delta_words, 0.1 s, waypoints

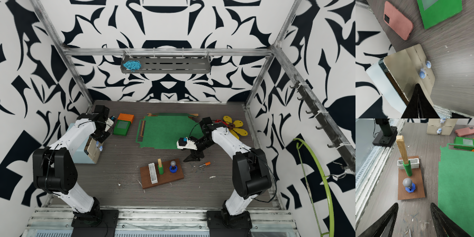R 41 771 379, -71 69 -15, -17 4 99, 62. L -425 770 479, -44 87 23, 75 49 -44, 0. Camera 914, 1 78 62, 100 -1 0

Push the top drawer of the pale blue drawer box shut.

R right 37 up 8 away 32 cw 11 tipright 1 open 1 L left 17 up 1 near 2 tipaway 1 cw 1
